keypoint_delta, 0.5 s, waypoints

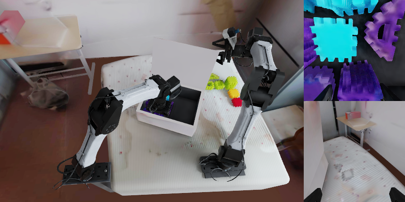R 295 615 681, -89 26 36, 38 1 92, 94. L 30 808 435, 0 100 5, 94 2 -33, 63. Camera 865, 0 85 53, 100 1 0

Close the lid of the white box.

R500500500498500496501500504 L496383478544496527483496541
